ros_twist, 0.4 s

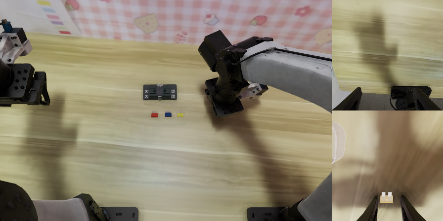R 291 -80 14, -1 0 -100, -96 -27 1, 35. L 237 346 190, 0 1 -100, 0 -100 -1, 76. Camera 43 61 622, 37 0 -93, 0 -100 0

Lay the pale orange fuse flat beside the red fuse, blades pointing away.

right_twist: {linear: {x: 0.001, y: 0.000, z: -0.011}, angular: {x: -0.01, y: 0.00, z: 0.00}}
right_gripper: {position: 0.019}
left_twist: {linear: {x: 0.000, y: 0.000, z: 0.000}, angular: {x: 0.00, y: 0.00, z: 0.00}}
left_gripper: {position: 0.076}
